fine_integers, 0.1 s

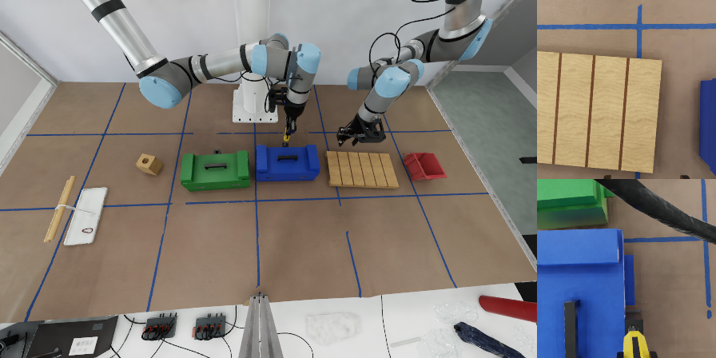R 350 142 200, 1 -2 -100, -100 4 -1, 25. L 411 398 183, -1 1 -100, 0 -100 -1, 58. Camera 856 -3 807, -42 7 -91, 6 100 5
35013,14204,19981,21677,-22595,361,2471,41141,39850,18296,-31351,2,110,5830

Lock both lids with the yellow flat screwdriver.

35048,14391,20266,20182,-23999,298,37,41136,39858,18277,-31351,5,107,5826
